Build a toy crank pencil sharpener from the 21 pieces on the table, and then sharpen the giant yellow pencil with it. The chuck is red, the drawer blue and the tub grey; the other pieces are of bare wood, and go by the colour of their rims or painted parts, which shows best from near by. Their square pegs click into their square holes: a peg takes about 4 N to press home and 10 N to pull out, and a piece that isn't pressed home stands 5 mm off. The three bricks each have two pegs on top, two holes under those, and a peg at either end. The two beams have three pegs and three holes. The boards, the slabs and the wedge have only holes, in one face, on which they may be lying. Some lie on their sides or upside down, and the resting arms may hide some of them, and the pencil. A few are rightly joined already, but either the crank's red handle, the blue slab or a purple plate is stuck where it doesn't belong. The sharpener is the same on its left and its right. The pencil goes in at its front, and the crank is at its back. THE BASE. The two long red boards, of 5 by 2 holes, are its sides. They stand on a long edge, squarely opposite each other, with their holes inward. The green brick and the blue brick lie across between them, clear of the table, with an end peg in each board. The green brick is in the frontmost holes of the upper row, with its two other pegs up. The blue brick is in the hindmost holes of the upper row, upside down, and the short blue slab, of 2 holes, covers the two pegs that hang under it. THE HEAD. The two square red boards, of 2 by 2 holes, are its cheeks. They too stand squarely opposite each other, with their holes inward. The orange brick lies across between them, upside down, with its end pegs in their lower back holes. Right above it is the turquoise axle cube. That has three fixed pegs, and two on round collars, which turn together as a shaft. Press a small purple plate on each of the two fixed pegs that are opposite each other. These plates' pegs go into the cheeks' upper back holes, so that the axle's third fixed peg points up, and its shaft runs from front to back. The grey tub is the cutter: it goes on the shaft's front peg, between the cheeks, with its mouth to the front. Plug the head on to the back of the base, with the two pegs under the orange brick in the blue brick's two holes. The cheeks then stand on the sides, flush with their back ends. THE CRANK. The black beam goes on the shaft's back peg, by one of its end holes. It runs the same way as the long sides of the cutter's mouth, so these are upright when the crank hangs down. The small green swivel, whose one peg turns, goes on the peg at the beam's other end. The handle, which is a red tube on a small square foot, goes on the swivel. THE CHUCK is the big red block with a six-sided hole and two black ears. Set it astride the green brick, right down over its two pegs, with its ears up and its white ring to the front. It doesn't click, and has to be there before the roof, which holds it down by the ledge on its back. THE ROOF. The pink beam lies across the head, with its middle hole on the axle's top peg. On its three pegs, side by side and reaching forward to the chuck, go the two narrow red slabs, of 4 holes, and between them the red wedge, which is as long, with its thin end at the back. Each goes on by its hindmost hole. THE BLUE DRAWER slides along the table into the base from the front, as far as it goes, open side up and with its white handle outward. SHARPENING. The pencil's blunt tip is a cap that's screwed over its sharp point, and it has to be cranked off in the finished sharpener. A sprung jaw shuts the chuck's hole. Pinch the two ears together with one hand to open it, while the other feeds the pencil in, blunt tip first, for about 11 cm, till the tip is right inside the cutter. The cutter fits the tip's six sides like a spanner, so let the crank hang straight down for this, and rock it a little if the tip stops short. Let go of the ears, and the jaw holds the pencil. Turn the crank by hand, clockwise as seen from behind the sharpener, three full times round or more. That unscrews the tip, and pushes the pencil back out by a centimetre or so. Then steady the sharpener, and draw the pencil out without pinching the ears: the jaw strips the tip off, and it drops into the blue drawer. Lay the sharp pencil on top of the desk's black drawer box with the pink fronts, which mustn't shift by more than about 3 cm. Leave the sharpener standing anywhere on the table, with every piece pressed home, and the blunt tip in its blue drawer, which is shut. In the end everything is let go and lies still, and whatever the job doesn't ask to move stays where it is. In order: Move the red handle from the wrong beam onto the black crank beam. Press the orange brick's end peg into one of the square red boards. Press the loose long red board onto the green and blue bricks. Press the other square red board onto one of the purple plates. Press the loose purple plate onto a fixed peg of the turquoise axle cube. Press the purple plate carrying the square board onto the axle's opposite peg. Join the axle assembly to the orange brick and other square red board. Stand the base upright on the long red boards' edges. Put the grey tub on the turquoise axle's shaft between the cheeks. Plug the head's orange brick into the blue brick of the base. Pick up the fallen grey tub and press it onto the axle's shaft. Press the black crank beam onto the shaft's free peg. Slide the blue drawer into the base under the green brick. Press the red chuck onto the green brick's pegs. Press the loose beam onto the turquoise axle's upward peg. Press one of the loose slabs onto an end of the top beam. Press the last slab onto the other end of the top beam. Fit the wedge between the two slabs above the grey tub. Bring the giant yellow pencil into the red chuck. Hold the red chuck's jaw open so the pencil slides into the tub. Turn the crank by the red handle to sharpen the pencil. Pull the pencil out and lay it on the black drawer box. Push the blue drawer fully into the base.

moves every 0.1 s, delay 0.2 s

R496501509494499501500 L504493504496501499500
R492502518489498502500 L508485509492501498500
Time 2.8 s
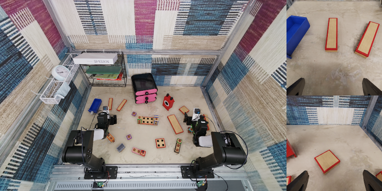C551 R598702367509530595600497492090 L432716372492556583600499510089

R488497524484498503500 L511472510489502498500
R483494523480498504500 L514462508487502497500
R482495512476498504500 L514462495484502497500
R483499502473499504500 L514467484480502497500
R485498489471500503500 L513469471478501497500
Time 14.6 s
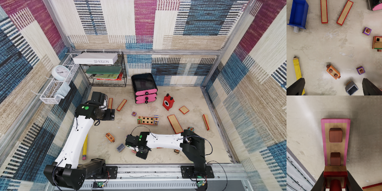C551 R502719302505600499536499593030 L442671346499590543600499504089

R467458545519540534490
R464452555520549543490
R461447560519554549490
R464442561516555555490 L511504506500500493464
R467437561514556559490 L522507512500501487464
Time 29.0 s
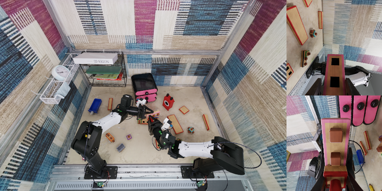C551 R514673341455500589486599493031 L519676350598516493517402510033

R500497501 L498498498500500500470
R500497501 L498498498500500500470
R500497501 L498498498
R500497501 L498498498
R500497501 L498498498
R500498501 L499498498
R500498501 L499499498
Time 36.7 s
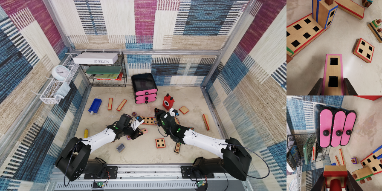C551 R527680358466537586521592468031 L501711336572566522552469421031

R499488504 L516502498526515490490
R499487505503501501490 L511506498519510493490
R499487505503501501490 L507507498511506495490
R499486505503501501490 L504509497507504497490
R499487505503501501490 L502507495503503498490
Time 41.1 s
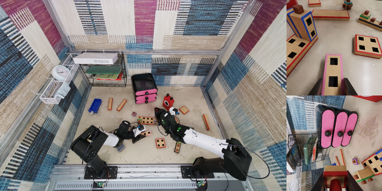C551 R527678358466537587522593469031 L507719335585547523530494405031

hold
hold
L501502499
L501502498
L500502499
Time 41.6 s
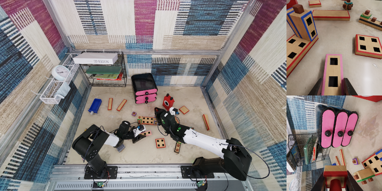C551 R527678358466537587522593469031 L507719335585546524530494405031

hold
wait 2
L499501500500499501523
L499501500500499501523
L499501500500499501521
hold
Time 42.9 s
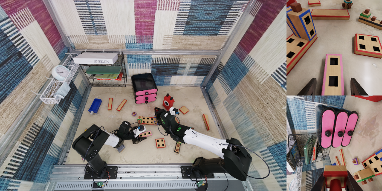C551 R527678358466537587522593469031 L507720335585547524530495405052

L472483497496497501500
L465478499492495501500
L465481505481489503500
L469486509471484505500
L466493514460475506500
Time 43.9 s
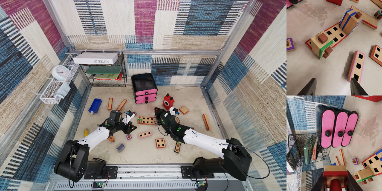C551 R527678358466537587522593469031 L484707348567566534567466434052

L433506474443447510500
L434500467444446511500
L435496456445445512500
L438492449446445513500
L446498443450449513500
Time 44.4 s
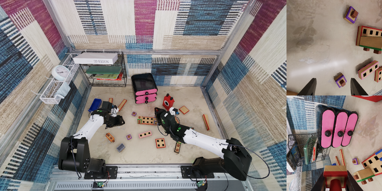C551 R527678358466537587522593469031 L459707348539590521590459511052

L454504443454455513500
L470514450464467510500
L482518460473476507500
L493518471483485505500
L497519476487491503500
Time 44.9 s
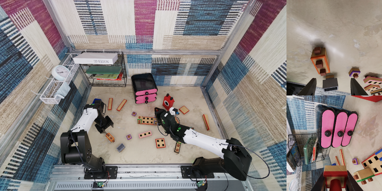C551 R527678358466537587522593469031 L441708334521597493571490569052

L498513484491494502500
L498507490494496501500
L498503492495496501500
L498502491494497501500
L499502490494497501500
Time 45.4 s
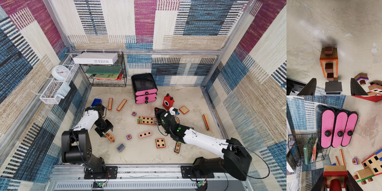C551 R527678358466537587522593469031 L440713330519597487566497575052

L499501489493497501500
L498501489493497501500
L498501489493497501500
L498501489493498501500
L498501489493498501500
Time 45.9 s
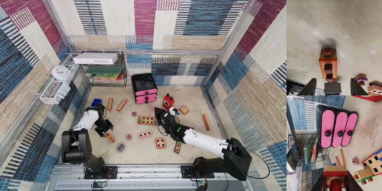C551 R527678358466537587522593469031 L440713330519597488565497576052

L498501489493498501500
L498501489493498501500
L498501489493498500500
L500508488493498500500
L503515487493499499500
L505521485493499499500
L505523486493499499500
L505520489494498499500
L504518491495498500500
L503514492496498500500
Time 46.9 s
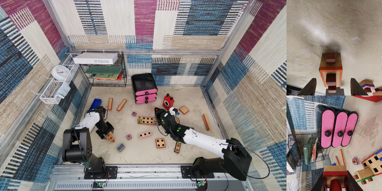C551 R527678358466537587522593469031 L441719328519597485566499575052

L503511492496498500500
L502507492495497500500
L501504491494497499500
L501503490494497499500
L501502489493498499500
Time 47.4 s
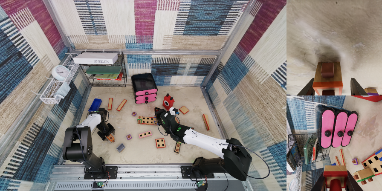C551 R527678358466537587522593469031 L441724328519597487566498575052

L501501489493498499500
L501501489493498499500
L501501489493497499500
L501500489493498499500
L501500489494498499500
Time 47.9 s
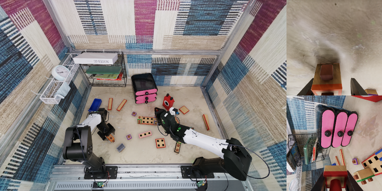C551 R527678358466537587522593469031 L442724328519597487566497575052

L501500489494497499500
L501500489494498499500
L501500489493498499500
L501500489493498499500
L501500489493497499500
L501500489493497499500
L501500489493498499500
L501500489493498499500
L501500489493498499500
L501500489493498499500
L501500489493498499500
L501499490494498499500
L501498492496498500500
L501498495
L501498497
L500499498
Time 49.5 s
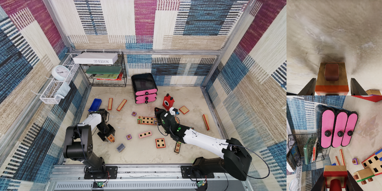C551 R527678358466537587522593469031 L442725326519597483565501576052

L500498498
L500498498
L500498498
L500498498
L500499498
L500499498
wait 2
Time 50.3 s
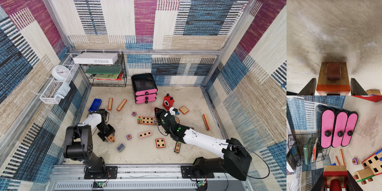C551 R527678358466537587522593469031 L442724326519596482564502576052

L500499499500500500460
L500499499500500500460
L500499499500500500465
L500499500500500500470
L500499499500500500470
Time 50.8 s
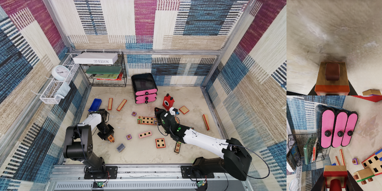C551 R527678358466537587522593469031 L442724325519596482564502576031

L500499500500500500470
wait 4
L500488501
L500478501
L506464509506505499490
L513455515511511498490
L532454524521525496490
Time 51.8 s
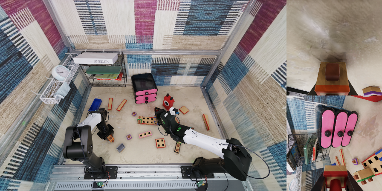C551 R527678358466537587522593469031 L442721325519596481565502576031

L547457529529536495490
L564471530537546492490
L573481533543550490490
L581488530547552487490
L587490526549552486490
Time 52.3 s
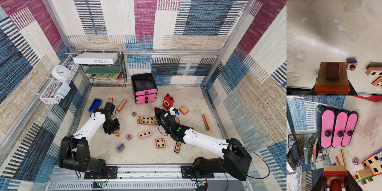C551 R527678358466537587522593469031 L457707333522598501587480545031

L590483518552552483490
L593473512554551480490
L592464501555549476490
L592458492555547474490
L585457480553544471490
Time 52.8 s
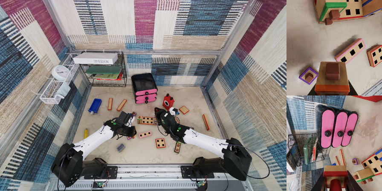C551 R527678358466537587522593469031 L489708331547585522586461468031

L579455472552542469490
L565460470547535469490
L555463470544530468490
L541471473537524470490
L532478475533520472490
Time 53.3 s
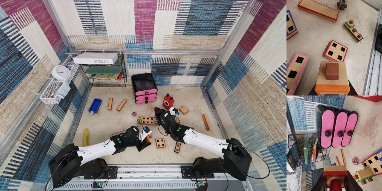C551 R527678358466537587522593469031 L515706316579558519542471414031

L525479483528515474490
L522477489525513475490
L521475500520508477490
L520475507517506479490
L518475508514504482490
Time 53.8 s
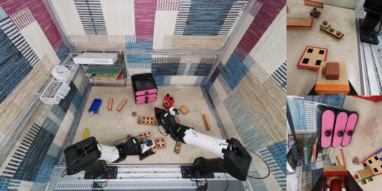C551 R527678358466537587522593469031 L522713305590542511519486403031

L515476508512503484490
L512473507511503485490
L511472506510502487490
L509472506509502488490
L508474505509502489490
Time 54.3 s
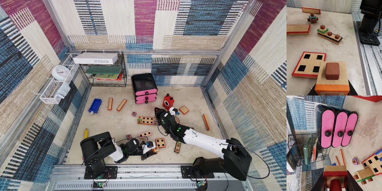C551 R527678358466537587522593469031 L525715305593534510514490402031

L508475505508502489490
L508476505508501490490
L507477505508501490490
L507478505508501491490
L507478504508501491490
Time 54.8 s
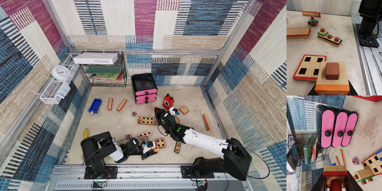C551 R527678358466537587522593469031 L525713306594532510514491401031

L507479504507501491490
L507479504507501491490
L507479504507501491490
L507479504507501491490
L507479504507501491490
L506480504507501492490
L505483504506501493490
L504486503505501494490
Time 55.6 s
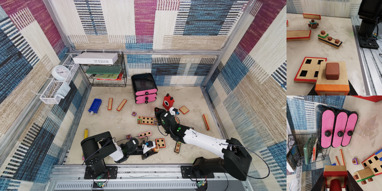C551 R527678358466537587522593469031 L526712306595530510513492401031

L503488503504500495490
L503490503503500496490
L502491503503500496490
L502491502502500496490
L502491502502500497490
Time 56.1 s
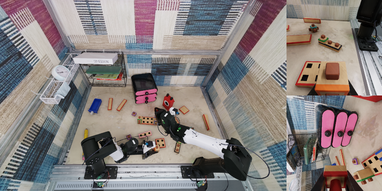C551 R527678358466537587522593469031 L527710306596527510512494401031

L502491502502500497490
L502492503502500497490
L502492502502500497490
L502492502502500497490
L502492502502500497490
L502492502502500497490
L502492502502500497490
L502492502502500497490
L501493502502500497490
L501494502
L500496501
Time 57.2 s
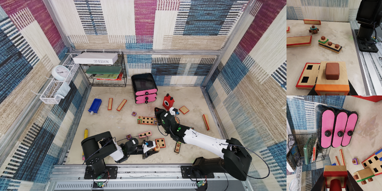C551 R527678358466537587522593469031 L527709306596526510512495401031

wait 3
L503499505
L506499510
L508500514500500501490
L508505514
L507509512498501504490
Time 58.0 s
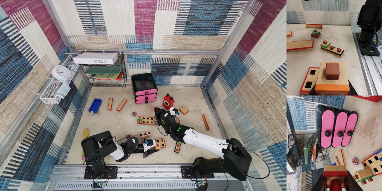C551 R527678358466537587522593469031 L529706309597522511512496401031

L506514511497501506490
L504516508497501506490
L502517505496501506490
L501519503496501505490
L501519503497501505490
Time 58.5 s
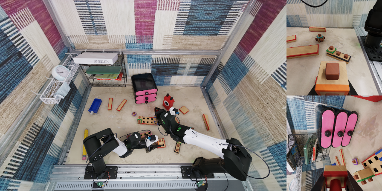C551 R527678358466537587522593469031 L533705315597521512512498401031

L500516502497501504490
L500510500498501503490
L500507499498501502490
L500507498498501502490
L499508499498500503490
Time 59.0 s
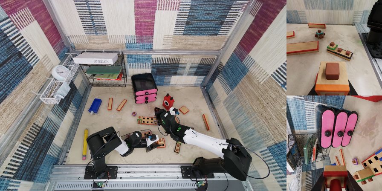C551 R527678358466537587522593469031 L533708316597524511512497401031

L499508499498500503490
L499508499498500503490
L499508499498500503490
L499508499498500503490
L499508499498500503490
L499507499
L499506499
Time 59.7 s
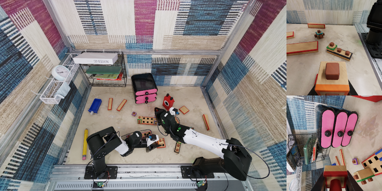C551 R527678358466537587522593469031 L533708316597524510511496401031

L499505499
L500503500
L500503500
L500503500
L500503499
L499503499
L499503499
L499503499
L499503499
L499503499
L499503499
L499506499
L498509499
L499508499
